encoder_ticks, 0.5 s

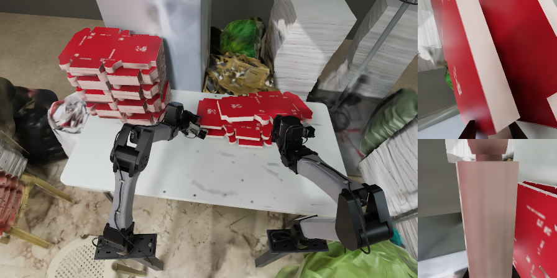R joints 13 74 42 13 20 94, 408 -273 205, 93 -14 -34, -34 0 -94, 20. L joints -20 133 86 13 21 103, 543 51 40, 59 -60 -54, -39 37 -84, 33. Camera -155 31 907, 56 -3 -83, -3 -100 1
2192,2893,2520,2196,2277,3116,20,1825,3557,3024,2190,2292,3219,33

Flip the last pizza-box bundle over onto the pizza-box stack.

2191,2889,2519,2246,2275,3115,0,1801,3492,2944,2229,2259,3194,22
